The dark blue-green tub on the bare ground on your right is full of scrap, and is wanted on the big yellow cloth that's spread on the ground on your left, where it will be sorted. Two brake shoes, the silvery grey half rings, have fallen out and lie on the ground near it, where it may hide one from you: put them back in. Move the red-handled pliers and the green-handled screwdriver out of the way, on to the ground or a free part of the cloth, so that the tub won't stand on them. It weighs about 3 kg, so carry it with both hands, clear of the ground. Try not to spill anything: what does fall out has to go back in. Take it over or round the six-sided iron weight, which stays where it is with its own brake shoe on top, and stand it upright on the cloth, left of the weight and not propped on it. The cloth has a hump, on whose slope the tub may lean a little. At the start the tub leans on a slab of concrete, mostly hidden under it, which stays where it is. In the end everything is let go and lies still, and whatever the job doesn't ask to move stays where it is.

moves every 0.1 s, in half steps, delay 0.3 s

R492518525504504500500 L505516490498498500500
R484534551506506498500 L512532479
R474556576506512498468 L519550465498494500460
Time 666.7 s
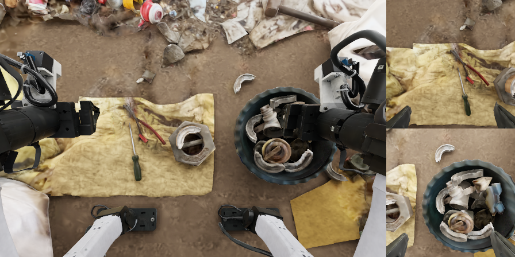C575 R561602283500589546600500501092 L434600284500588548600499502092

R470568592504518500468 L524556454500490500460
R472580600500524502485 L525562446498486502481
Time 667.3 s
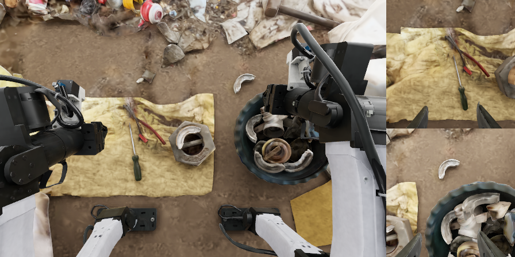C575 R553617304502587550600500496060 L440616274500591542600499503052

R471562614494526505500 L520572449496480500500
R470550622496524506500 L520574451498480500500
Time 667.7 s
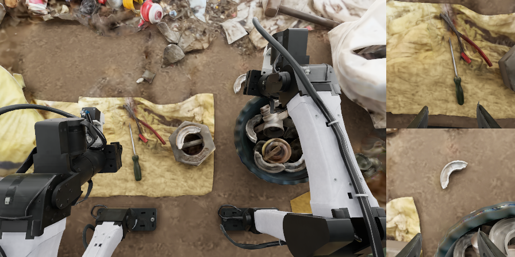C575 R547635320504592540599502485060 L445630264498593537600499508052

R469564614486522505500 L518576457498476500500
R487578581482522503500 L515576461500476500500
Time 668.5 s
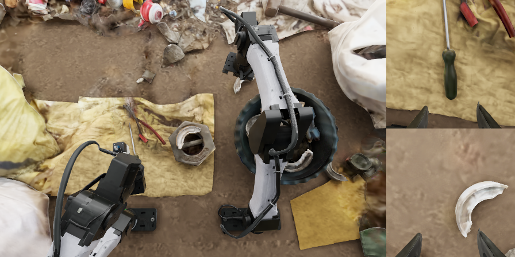C575 R542663341506599513595498468060 L452657251495595532598499519052

R503458508510502501500 L496500506504494500500
R503458508510502501500 L496498506
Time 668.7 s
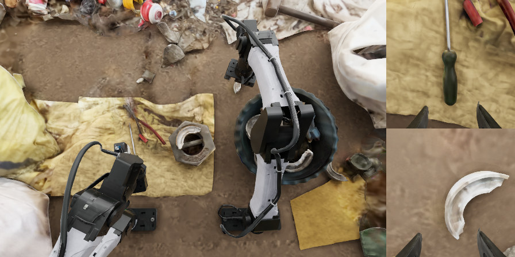C575 R545667338507599508594496466060 L452659251494595531598499521052

R503458508512502501500 L496498506
R503462508510502501500 L498498504
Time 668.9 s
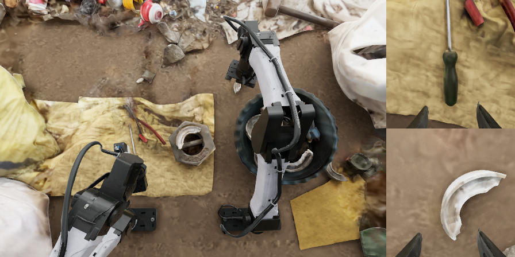C575 R545667338507599508594496466060 L452659251494595531598499521052

R503472506508502501500
R504492504
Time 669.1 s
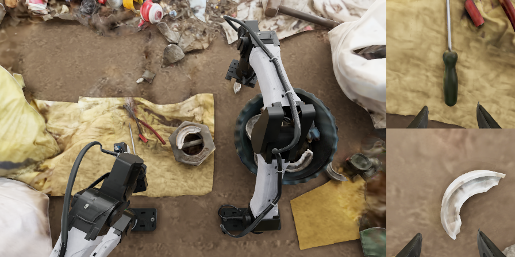C575 R545665338507599509594497466060 L452659251494595531598499522052

R504504502
R502504502
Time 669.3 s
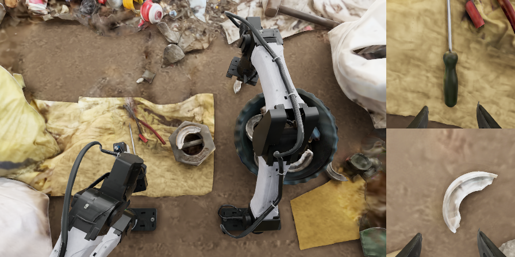C575 R545661338507599513594498466060 L452659251493595532597499523052

R502504502
R500504502
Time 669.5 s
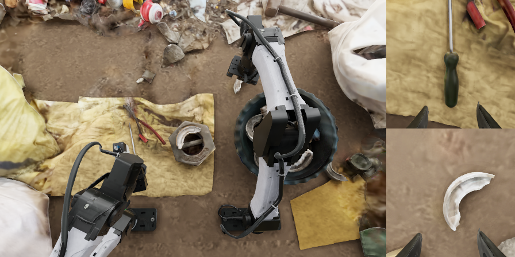C575 R545661338507599513594498465060 L452659252493594532597499523052

R500504502
R500504502
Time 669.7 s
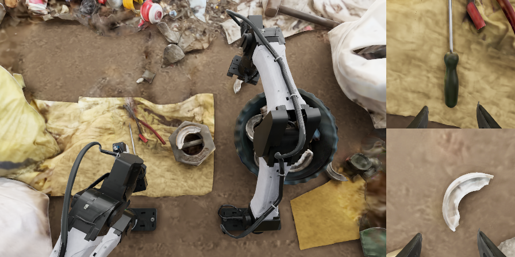C575 R545661339507599513594498465060 L452659252493594532597499523052

R500504500
R500504500
R500504500
R500504500
R500504500
R500504500
R500504500
R500504500
R500504500
R500504500
R502524506 L497520508
R505544512 L497542516
R505568510 L493560515
R506592500490500499500 L491568511492502503500
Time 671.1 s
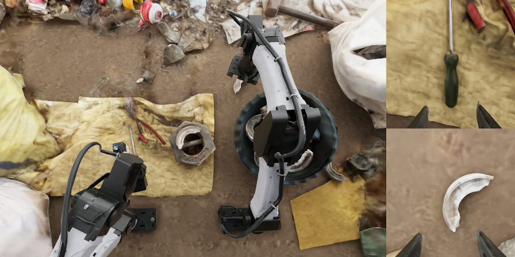C575 R545661339507599514594499465060 L452659253494594534597498523052

R505592490486500499500 L494556505492504501500
R503578488488498499500 L498544502492506501500
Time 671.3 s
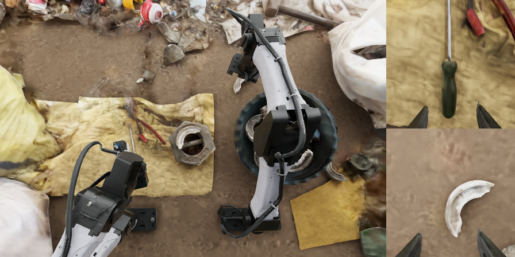C575 R546662343507598519593501464060 L452664255493593535597498525052

R501552488490498499500 L502524498494506500500
R501536488492498499500 L502510496496504500500
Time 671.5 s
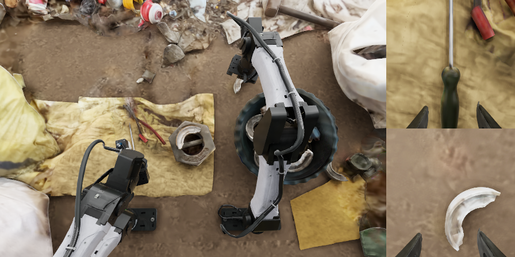C575 R546668343507598517593500464060 L451669256492594534597499526052

R501530488492498499500 L502504496
R501530488492498499500 L502504498
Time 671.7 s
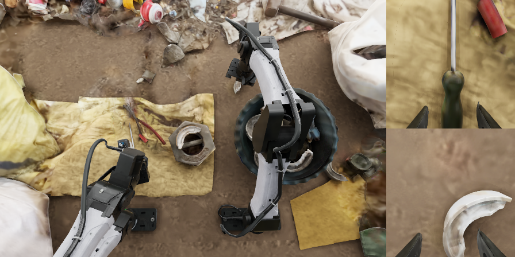C575 R546671343507598516593500464060 L450672257491594533597500525052

R501530488492498499500 L502502498
R501530488492498499500
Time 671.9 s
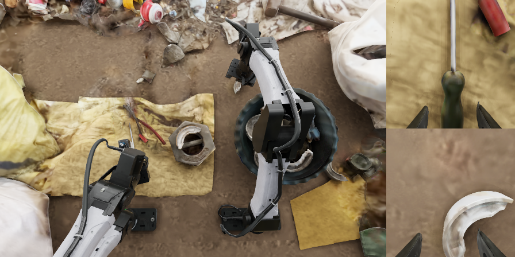C575 R546671343507598516593500464060 L450672256491594532597501525052

R501528488492498499500
R501518492
R500508496
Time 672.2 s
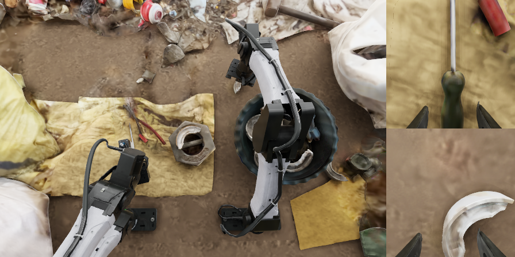C575 R546672343507599515593499464060 L450672256491594532597501524052

hold
hold
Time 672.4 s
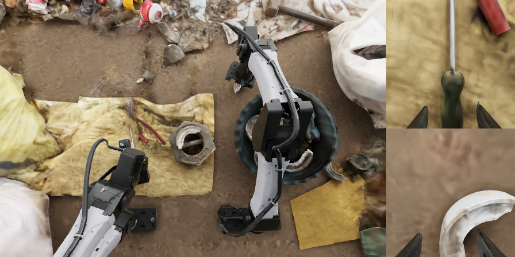C575 R547675342507599513593498464060 L451672256492594532597500524052

hold
hold
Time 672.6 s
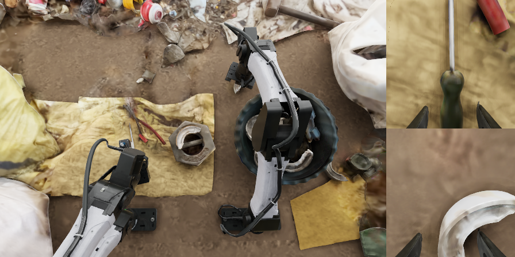C575 R547675341507599513593498465060 L451672256492594532597500524052

hold
hold
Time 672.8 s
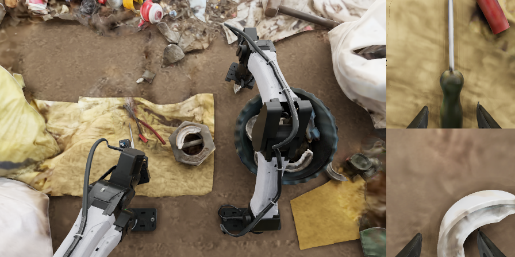C575 R547675341507599513594498465060 L451672256492595532597500524052

hold
hold
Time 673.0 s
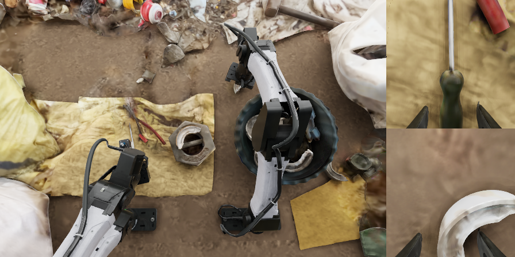C575 R547675341507599512594498465060 L451672256492595532597500524052

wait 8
R500496502500500500460 L500500500500500500460
R500498502500500500460 L500500502500500500460
R500496502502500500462 L500500500500500500469
R498496502502500500473 L502500502500500498475
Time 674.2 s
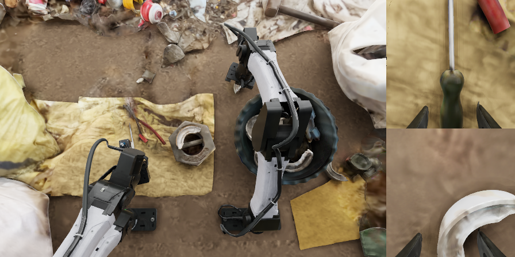C575 R547675341507599512594498465038 L451672256492595532597500524030

R498498502500500500474 L502500502500500498475
R498498502500500500474 L502500502500502500475
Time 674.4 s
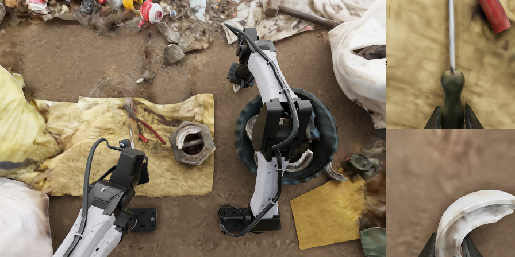C575 R547675341507599512594498465027 L451673256492595531597500524026

R498466502506500500490 L502472496
R498436502512500501490 L505444492
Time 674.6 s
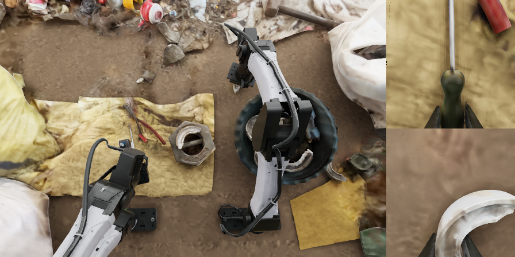C575 R547675341507599512594498465027 L451673256492595531597500524026

R498388500518522505490 L492420529504496498490
R498340502525544508490 L481402579514492495490
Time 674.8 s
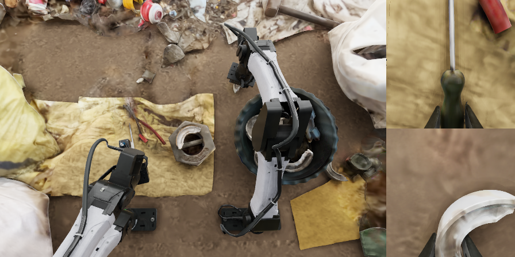C575 R547675341507599512594498465027 L450672255492595530597501524026

R497304510533564513490 L463424609512490497490
R496288522539576513490 L452456616504494500490
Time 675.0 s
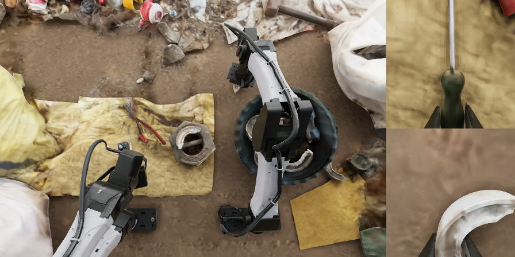C575 R547673340507599512593498464027 L449668254491596527597502525026

R501292512537580515490 L449478626502496500490
R508304501535582515490 L447482630504498500490
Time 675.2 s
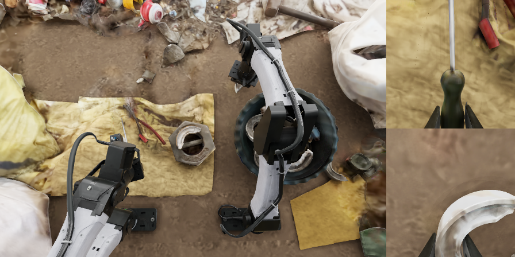C575 R547662339507599513588501452027 L446660262490595530595500531026

R527336470531584513490 L447480634508496499490
R542380451527584512490 L447482634508496501490
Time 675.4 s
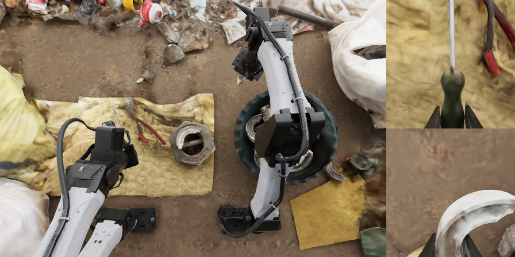C575 R547647340506598518577507436027 L441660272489596527594501535026

R564436409515584511490 L447484636506494500490
R584446386519586510490 L445484636506492500490
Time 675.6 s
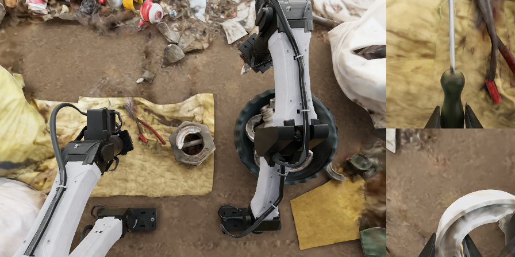C575 R547630338507596526563517424027 L436660282488595527593501537026

R591462367519586508490 L441484638508490501490
R591482365516584505490 L441484636508490501490
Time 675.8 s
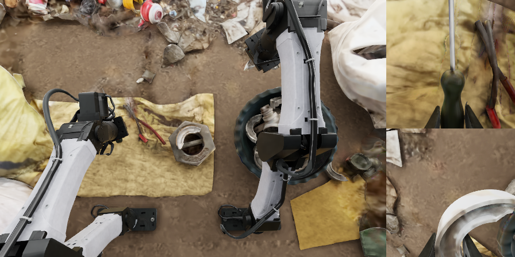C575 R550628333508596525546519413027 L432660293487596526592502540026

R587506369510582505490 L441486634506490500490
R585520373508582503490 L443488632504488500490
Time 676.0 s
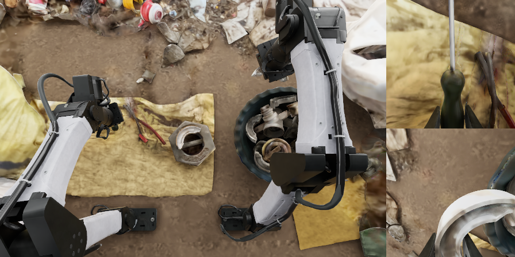C575 R558625322511595527526524406027 L427660304486595527590502543025

R585524375506582500490 L441494632506488500490
R585522375506582500490 L441498632506486500490
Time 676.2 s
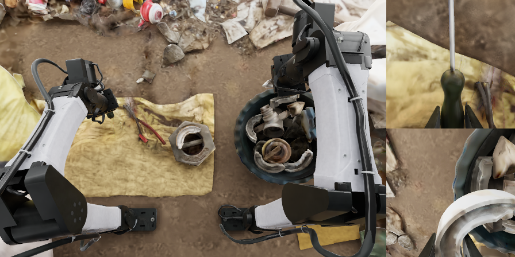C575 R564626311515595526506526404027 L421659315485595527589502546025

R582534382504580498490 L442516624506484500490
R579548388502580498490 L444532618506484498490
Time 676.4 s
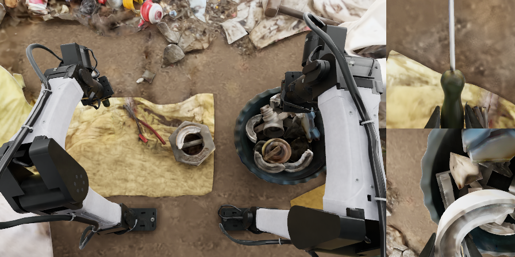C575 R571629301518596522485525404027 L417660326484595526588502548025

R554562424496560498490 L464548577504488500490
R534568457494540498490 L478558542504490500490
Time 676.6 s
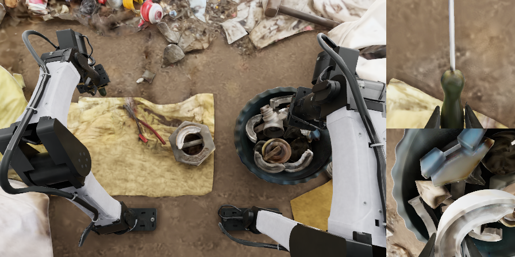C575 R578633291521596518465525410027 L412661336483595526586501550025

R517556483494522498490 L492546519506494500490
R513546487492512497490 L495534516506494500490
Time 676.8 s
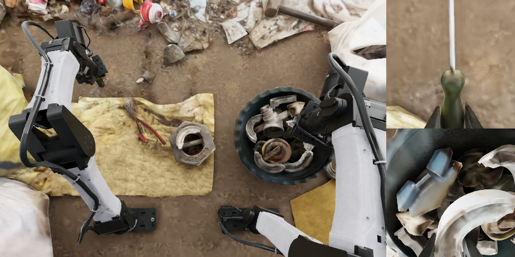C575 R583638283523596512449523417027 L408666344483595525585501553025

R513528491494508496490 L498528500
R511516491494506496490 L498524496
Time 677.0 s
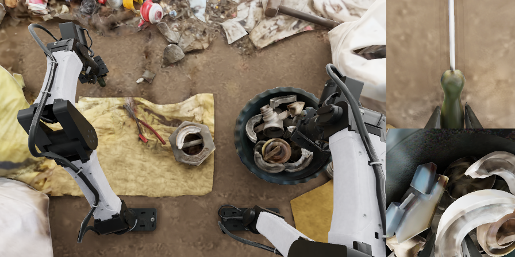C575 R584643282523597511444522420027 L407670346483595527584500554025

R511506493496506496490 L498522496
R511506493496506496490 L498520496
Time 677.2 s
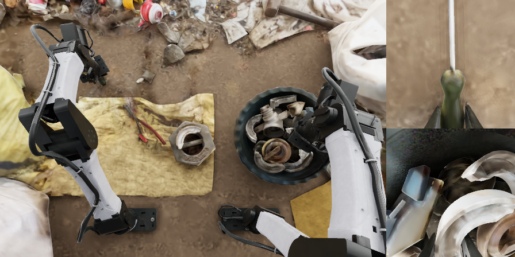C575 R584646282523597509443521420027 L407670347482594528584500554025

R510506495496506496490 L500520496
R508506495496504496490 L498520496
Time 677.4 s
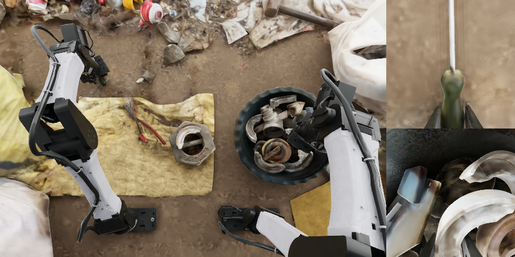C575 R584646282523597509443521421027 L407671347482594528584500554025

R508504495496504496490 L498516496
R506502497 L498510498
R504502498
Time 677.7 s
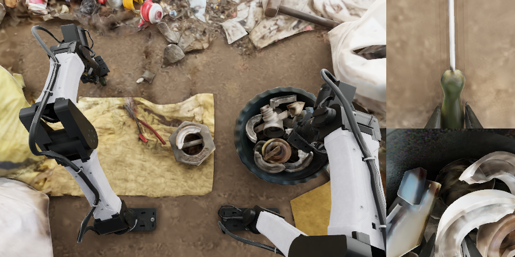C575 R584647282523597508442521421027 L407672346483595527584500555025

hold
hold
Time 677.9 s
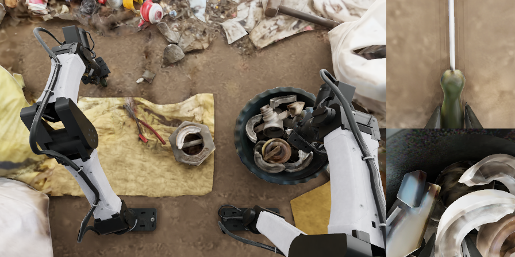C575 R585647281525597507442521421027 L407673346483595527583500555025

hold
hold
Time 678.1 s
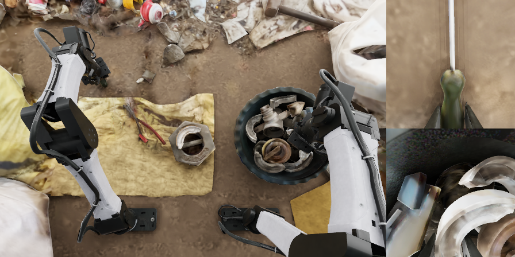C575 R585647281525597507442521422027 L407673346483595527583500555025

R498500500500500500520 L500500500500500502525
R500500500500500500520 L500500500500500502525
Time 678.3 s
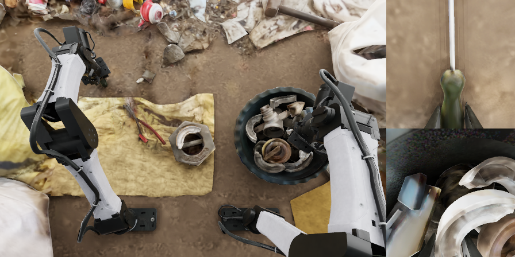C575 R585647281525597507441521422027 L407673346483595527583500556025

R500500500500498500516 L500500500500500502520
hold
hold
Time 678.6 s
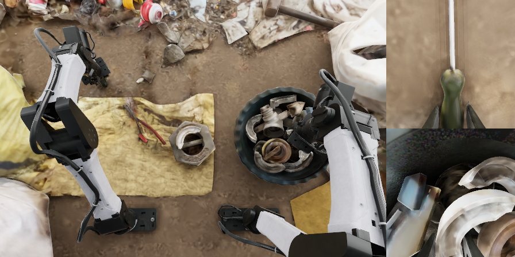C575 R585647281525596507441521422045 L407673346482595527583500556048

hold
R490466495 L509468491
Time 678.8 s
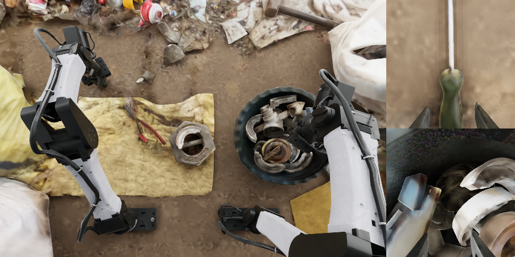C575 R585647281525596507441521422045 L407673346482595527583500556049

R481432492 L516438481
R524416474500498502500 L542418451504498502500
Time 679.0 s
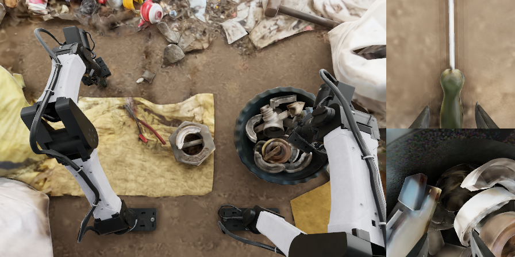C575 R585647281525596507441521422045 L407673346482595527583500556049

R573414466504496502500 L566394433514494505500
R607438443502492504515 L591392423521492508500
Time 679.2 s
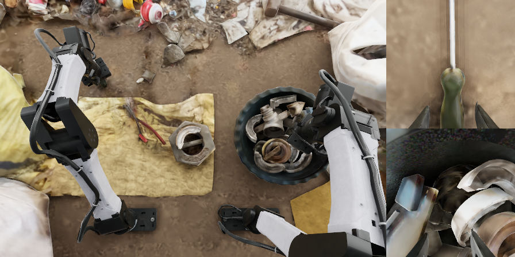C575 R584646278523597501441515421045 L407674344482596523583502556049

R615458439500484506515 L601408418523490508500
R615478439495478510507 L602438406519486508500
